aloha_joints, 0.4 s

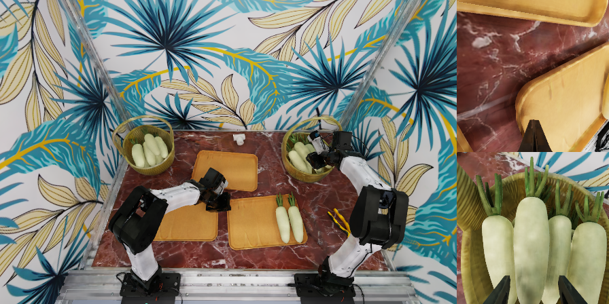R joints -10 101 76 -25 -15 -30, 471 -340 132, 63 15 -76, 39 -91 14, 50. L joints -34 102 56 -20 26 -33, 274 31 27, 5 -56 -83, -12 -82 55, 0. Camera -100 37 889, 62 0 -79, 0 -100 1
[-0.585, 1.785, 0.978, -0.355, 0.450, -0.571, 0.00, -0.169, 1.766, 1.323, -0.442, -0.255, -0.532, 0.54]

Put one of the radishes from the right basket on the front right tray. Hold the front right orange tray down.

[-0.591, 1.828, 0.926, -0.302, 0.396, -0.584, 0.00, -0.162, 1.832, 1.243, -0.286, -0.233, -0.516, 0.52]
